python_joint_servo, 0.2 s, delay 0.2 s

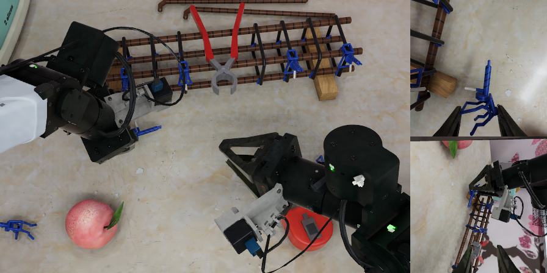R joints 36 74 27 25 -19 -98, 269 -38 151, 52 78 -35, 18 30 94, 31. L joints -24 102 68 -36 5 40, 350 134 63, 28 -20 -94, -88 -45 -16, 46. Camera 4 -2 710, 47 0 -88, -1 -100 -1
right.servo_j([0.630, 1.287, 0.466, 0.444, -0.337, -1.705])
right.gripper.move(0.031)
left.servo_j([-0.423, 1.780, 1.180, -0.635, 0.085, 0.706])
left.gripper.move(0.046)

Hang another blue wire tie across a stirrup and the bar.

right.gripper.move(0.030)
left.servo_j([-0.430, 1.782, 1.337, -0.860, 0.424, 0.870])
left.gripper.move(0.028)
